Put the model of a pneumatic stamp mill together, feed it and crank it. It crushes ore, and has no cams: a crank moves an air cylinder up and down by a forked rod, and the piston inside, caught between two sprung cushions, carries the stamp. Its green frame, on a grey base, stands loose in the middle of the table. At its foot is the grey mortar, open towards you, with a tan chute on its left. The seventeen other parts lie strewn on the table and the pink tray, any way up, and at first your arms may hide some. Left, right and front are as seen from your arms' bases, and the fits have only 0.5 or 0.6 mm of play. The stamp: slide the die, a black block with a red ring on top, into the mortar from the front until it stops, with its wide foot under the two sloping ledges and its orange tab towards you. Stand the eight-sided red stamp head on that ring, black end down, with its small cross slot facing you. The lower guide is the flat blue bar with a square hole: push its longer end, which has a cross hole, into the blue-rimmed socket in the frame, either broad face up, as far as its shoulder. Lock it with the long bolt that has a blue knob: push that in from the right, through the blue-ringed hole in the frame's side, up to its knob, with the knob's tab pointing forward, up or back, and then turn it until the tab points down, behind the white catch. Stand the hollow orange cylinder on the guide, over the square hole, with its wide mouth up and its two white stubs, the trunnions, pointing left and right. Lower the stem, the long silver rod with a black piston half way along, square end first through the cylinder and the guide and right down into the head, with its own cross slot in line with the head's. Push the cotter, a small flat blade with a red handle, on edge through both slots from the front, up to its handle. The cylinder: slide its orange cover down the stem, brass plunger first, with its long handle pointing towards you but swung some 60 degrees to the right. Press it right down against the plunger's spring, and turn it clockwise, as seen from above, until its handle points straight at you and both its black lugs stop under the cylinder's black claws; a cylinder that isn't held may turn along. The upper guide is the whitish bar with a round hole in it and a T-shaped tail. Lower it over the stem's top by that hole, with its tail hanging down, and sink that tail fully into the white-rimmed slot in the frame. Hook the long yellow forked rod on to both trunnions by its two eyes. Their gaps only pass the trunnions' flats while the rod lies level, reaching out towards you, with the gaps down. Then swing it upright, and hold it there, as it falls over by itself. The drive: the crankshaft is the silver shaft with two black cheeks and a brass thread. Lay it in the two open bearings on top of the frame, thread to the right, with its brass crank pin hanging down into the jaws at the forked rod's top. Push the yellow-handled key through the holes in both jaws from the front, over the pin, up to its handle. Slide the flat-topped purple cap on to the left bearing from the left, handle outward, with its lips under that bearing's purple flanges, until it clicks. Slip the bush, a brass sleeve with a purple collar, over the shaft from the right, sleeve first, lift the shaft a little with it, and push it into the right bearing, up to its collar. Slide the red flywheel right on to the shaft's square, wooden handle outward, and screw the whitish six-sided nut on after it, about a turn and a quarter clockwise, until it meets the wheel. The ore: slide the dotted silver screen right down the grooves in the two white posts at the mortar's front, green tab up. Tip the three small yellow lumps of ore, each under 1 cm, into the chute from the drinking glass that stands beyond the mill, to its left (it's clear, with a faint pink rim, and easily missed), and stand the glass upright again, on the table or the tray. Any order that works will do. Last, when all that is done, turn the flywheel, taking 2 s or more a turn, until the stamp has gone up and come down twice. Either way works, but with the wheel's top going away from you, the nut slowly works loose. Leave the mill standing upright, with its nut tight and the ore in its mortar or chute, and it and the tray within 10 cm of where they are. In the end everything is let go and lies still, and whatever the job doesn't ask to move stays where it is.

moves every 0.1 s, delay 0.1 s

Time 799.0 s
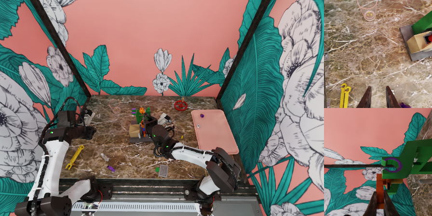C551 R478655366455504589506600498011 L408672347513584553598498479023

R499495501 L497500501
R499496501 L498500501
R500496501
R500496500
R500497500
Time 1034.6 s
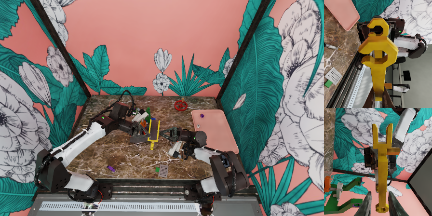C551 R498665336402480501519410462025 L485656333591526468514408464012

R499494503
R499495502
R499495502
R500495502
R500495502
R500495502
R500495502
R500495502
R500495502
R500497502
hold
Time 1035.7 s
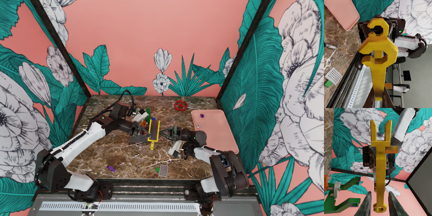C551 R497664336402479501519410460025 L485656333591526468514408464012

hold
hold
R498499500
R496499501
R494499501
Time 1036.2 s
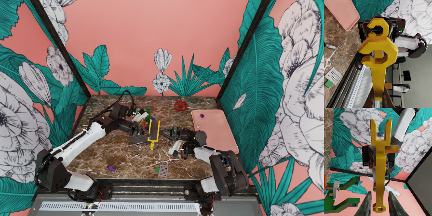C551 R497664336402479501519411459025 L485656333591526468514408464012

R492499501
R492500501
R493500501
R496500502
R498499501
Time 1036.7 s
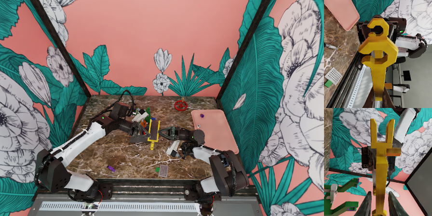C551 R495663336402479500520411458025 L485656333591526468514408464012

hold
hold
hold
hold
R500498499
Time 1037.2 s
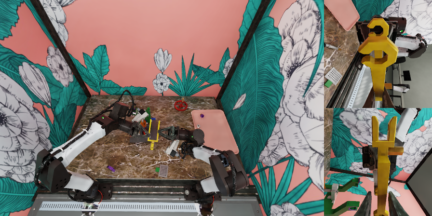C551 R495664337402479501519411459025 L485656333591526468514408464012

R500498499
hold
hold
hold
R500499499500500500475
R500499499500500500475
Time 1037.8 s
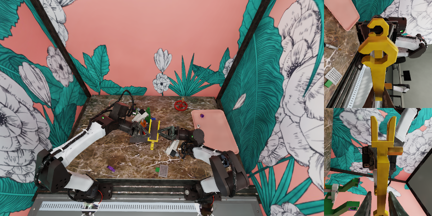C551 R495663337402479501519411459018 L485656333591526469514408464012

R500500499499500500490
R500500499499499500489
R500500499499500500489
hold
hold
hold
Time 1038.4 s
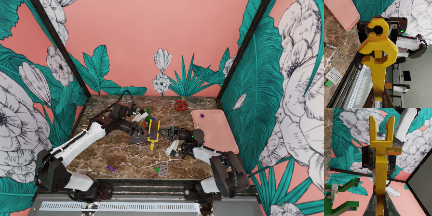C551 R495663337402479501519411459011 L485656333591526469514408464012

hold
L500499500500500500515
L500500500500500500515
L500500500500500500513
hold
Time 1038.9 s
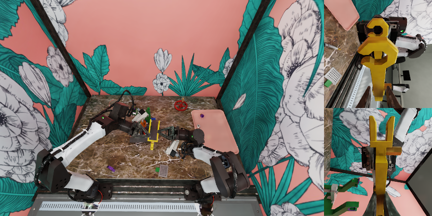C551 R494663337402479501519411459011 L485656333591525468513407465025

hold
hold
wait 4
R496511502497499498490 L495499503499500500500
R492522504493498496490 L489498504498501499500
R484534505489496494490 L486497506
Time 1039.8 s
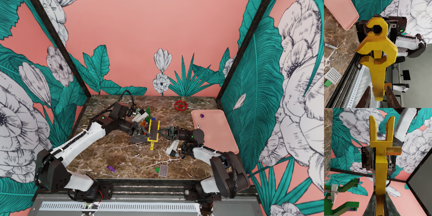C551 R494663337402479501519410460012 L485656332591525467513407465025

R478544507486495492490 L485494508
R478544506487495492490 L487491507498501498500
R476548504485493490490 L487486507504501498500
R474553502483491489490 L486483508510501497500
R474557501482490488490 L487481508513501497500
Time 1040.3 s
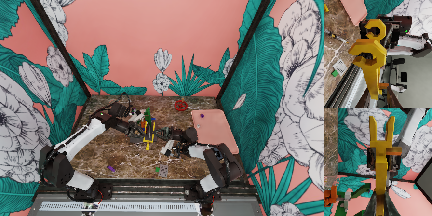C551 R487671339402482501517407468012 L478662336590530469522406473026

R474567499478489486490 L491485501520502497500
R475574496475489484490 L496487494527504496500
R482568493477490484490 L502480492525505492500
R483566492476489484490 L503479491529506491500
R486564495475489484490 L506478495533506491500
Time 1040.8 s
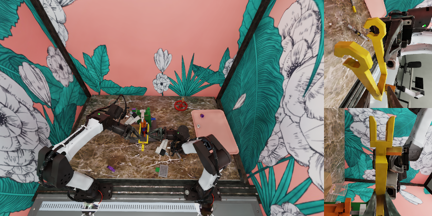C551 R480680341401485496515404475012 L472671337584548477539415464026

R490561505476491485490 L505484499536505493500
R496556514477494486490 L505487503537504495500
R499548520479497487490 L504486507537504496500
R501541523481499489490 L503487511536503497500
R503537526483501490490 L500490515535501499500
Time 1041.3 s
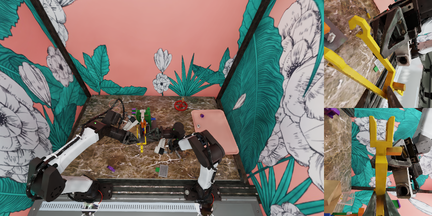C551 R476686342401491487512402481012 L469678335579561494548433443027

R504536530482502491490 L496497519535500502500
R506534529480504491490 L489503525534497506500
R508532528478505491490 L481508531534494509500
R510530524477506491490 L483505526529496509500
R510526521478505492490 L477510530529494513507
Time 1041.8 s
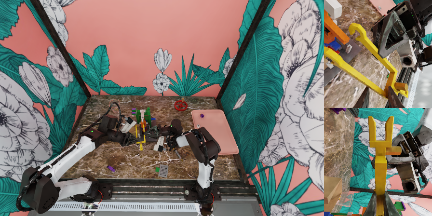C551 R475689346402492484511403477011 L466681338578562513553448432029

R511523519478505492490 L472516534530492518500
R511521517478504493490 L465522537531489521500
R512518514479503494490 L461524538529487523500
R509508507490501497490 L465523531519486519500
R503505500495498499490 L474512527515488514500
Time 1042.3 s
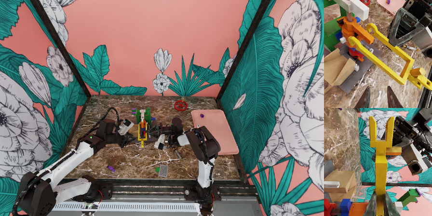C551 R477694351400496492505400492011 L460688344567566534563475426027

R502504498497498499490 L480503525515490509500
R502503497498498499490 L482500523514491507500
R502503497 L484498520512492505500
R502503497 L486496518511493505500
R502502497 L488495517510493504500
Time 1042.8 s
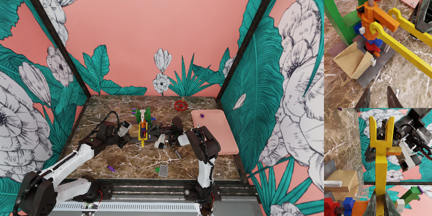C551 R478694352400497493504400495011 L455694347557569544569488429027

R502502496 L487496516510493504500
R502501496 L488496515509493503500
R501501496 L491494513507494502500
R499500497 L495492511506496501500
R500500497 L496491510505496501500
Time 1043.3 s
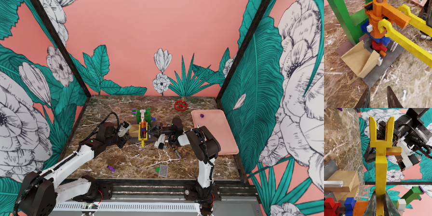C551 R478694352400497493503400496012 L453695349553569549572494431027

R500500497 L496491510505496501500
R500500496 L496491510505496501500
R500500496 L496491510505496500500
R500500496 L496491510505496500500
R500500496 L496491510505496500500
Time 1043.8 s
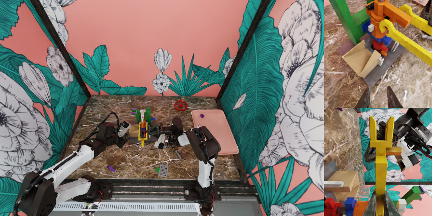C551 R478695352400497493503400496012 L453695349552570550573495431027

R500500496 L496491510505496500500
R500500497 L496491510505496500500
R500500497 L496491510505496500500
R500500497 L497491509504497500500
R500500498 L498492507504498499500
R500500498 L500494505
R500499498 L500494504
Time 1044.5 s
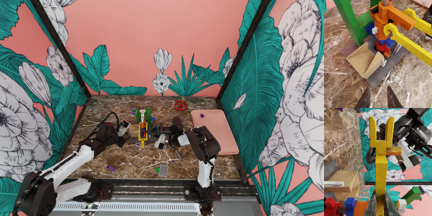C551 R478695351400497493503400496012 L452695350550568553574498433027

R500499498 L500496503
R500499498 L500497502
R500499498 L500497502
R500499498 L500497502
R500499498 L500497502
L500497502
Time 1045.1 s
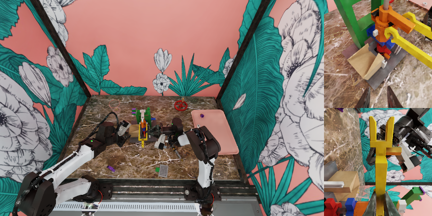C551 R478695351400497492503400496012 L452694351551568554574498433027

L500497502
L500497502
L500498501
L500498501
L500498501
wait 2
R499501502500501500490
R499501504
R499501506500502500490
R498501509501503500490
R498501511501503500490
R498501512501503500490
R497500514500503500490
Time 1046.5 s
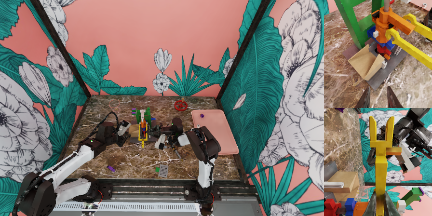C551 R478695351400497492503400495012 L452694351551567554574498433027

R497500515500503501490
R497501515500503501490
R498503515
R498504516
R498504516
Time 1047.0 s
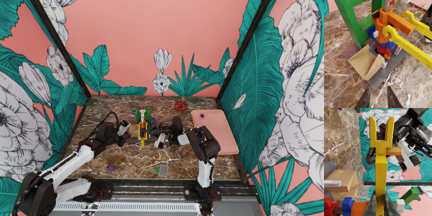C551 R477694352400497492503400495012 L452694351551567554574498433027

R498504517500503500490
R499504517500504500490
R499504518499504500490
R499506518499504499490
R498507518499504499490
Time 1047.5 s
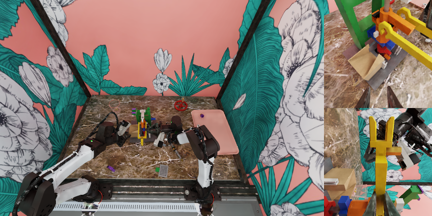C551 R476693354400497492504400493012 L452693351551567554574498433027

R499507517499504499490
R499507516499504499490
R500508514498503499490
R500507514499503500490
R500507513499503500490
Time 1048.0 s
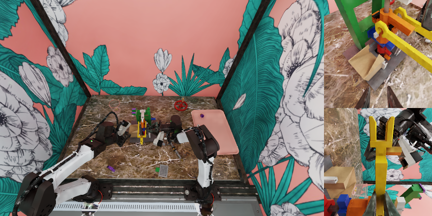C551 R476693355400497493503400494012 L452693351551567554574498433027

R500507512499503500490
R500505512499503500490
R500505512499503500490
R500504512500503500490
R500505512500503500490
R500505512499503500490
R500505512499503500490
R500504512500503500490
R500505512499503500490
R500504512500503500490
R500505512500503500490
R500505512499503500490
R500505512499503500490
R500505512499503500490
R500505512499503500490
R500505512500503500490
R501504511499503500490
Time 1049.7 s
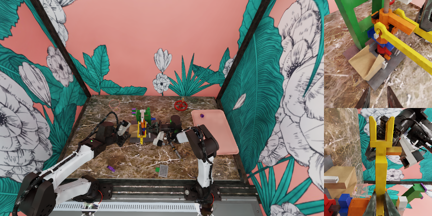C551 R476694356400497493503400494012 L452693351551567554574498433027

R500503508
R500503507
R500503507
R500503507
R500504507
R500503507
R500503507
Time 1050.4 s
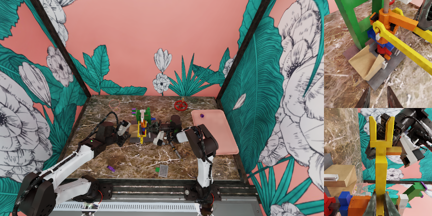C551 R476694357400497493504400493012 L452693351551567554574498433027

R500503507
R500503507
R500503507
R500503507498503500490
R500503506499503499490
R500503505498503499490
R500504505498503499490
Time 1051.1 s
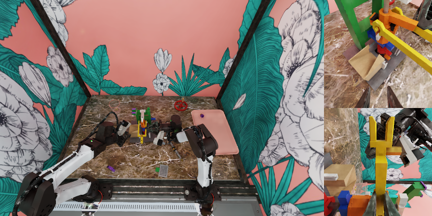C551 R476694357400496493504400493012 L452693351551567554574498433027

R500504505498502499490
R500504505498502499490
R500504505498503499490
R500504505498503499490
R500504505498503499490
R500504505498503499490
R500504505498503499490
R500504505498503499490
R500503505498503499490
R500504505498503499490
R500503504498502499490
R500504505498503499490
R500504506498503499490
R501504507498504499490
R501504508498504499490
R501504507498504499490
hold
R501496495
R501495493501496501490
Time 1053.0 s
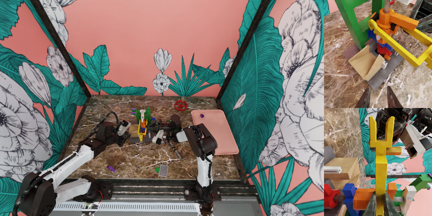C551 R476696361400498500502400496012 L452693351551567554574498433027

R501495493501496501490
R501495493501496501490
R501496493502496501490
R501496493502496501490
R501496493502496501490
R501496493502496501490
R501496493502496501490
R501496493502496501490
R501496494502497501490
R501496494502497501490
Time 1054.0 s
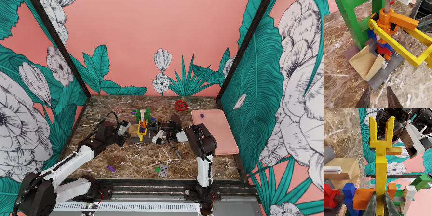C551 R476696361400498500502400496012 L452693351551567554574498433027

R500496495502497501490
R500496495502498501490
R500496495502498501490
R500496495502498501490
R500496495502498501490
R500496495502498501490
R500497495
R500498496
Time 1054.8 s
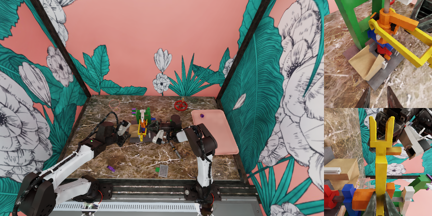C551 R476696361400497499503400496012 L452693351551567554574498433027

R500498497
R500499497
R500500498
R500500498
R500500498
R500500498
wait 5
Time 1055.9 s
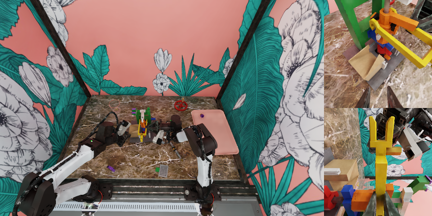C551 R476696360400497498503400495012 L452693351551567554574498433027

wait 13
R500499499
hold
R500499498500499500490
R500499498
hold
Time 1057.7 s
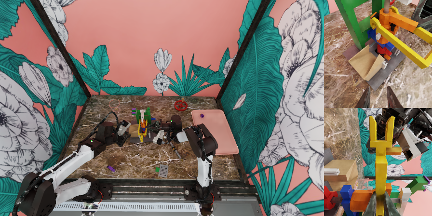C551 R476695360400497498503400495012 L452693351551567554574498433027

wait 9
R501501500500497500490
R501502500499495500490
R502501501500492500490
R503500504501489500490
R504501508501487500490
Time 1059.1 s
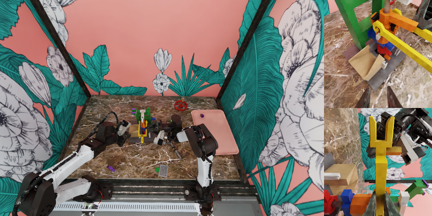C551 R477694358400497492504400495012 L452693351551567554574498433026

R504506508499486499490
R504511505498487499490
R503513502497488498490
R502512502497491499490
R501511504498494499490
